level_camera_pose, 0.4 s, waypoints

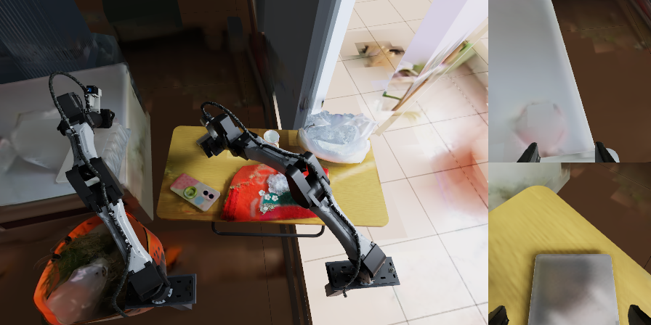R -141 919 650, -52 66 54, 72 0 69, 93. L -541 857 727, 4 64 77, 100 0 -5, 44. Camera 968, -2 86 51, 100 2 0
R465730412448566554572500569093 L365714432504564577600500495044

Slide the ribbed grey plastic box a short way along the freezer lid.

R465728414447563557573500568093 L366717432503566575600499497044
